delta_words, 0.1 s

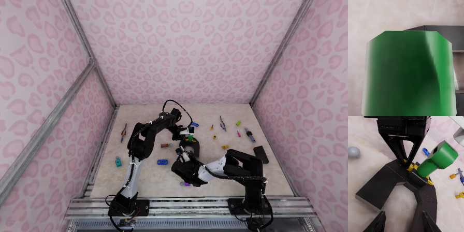R 75 826 407, 3 41 91, 84 -50 20, 45. L 58 836 519, 53 84 -10, -16 -1 -99, 10. Camera 872, -1 75 66, 100 1 0

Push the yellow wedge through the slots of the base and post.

R right 0 tipaway 0 close 1 L left 2 up 4 tipaway 0 close 10
